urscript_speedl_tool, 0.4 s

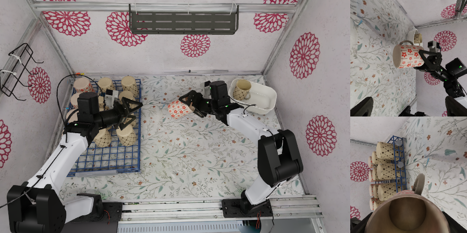R 59 740 523, -71 52 47, 58 81 -2, 81. L -149 669 433, 78 38 49, 42 -91 4, 91. Camera 913, 1 85 52, 100 -1 0

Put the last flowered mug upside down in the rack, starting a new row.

speedl(in_tool([-0.040, -0.069, 0.025, 0.38, 0.08, 0.34]), a=5) # right
rq_move(145) # right
speedl(in_tool([-0.002, 0.039, 0.015, -0.22, 0.05, -0.36]), a=5) # left
rq_move(0) # left
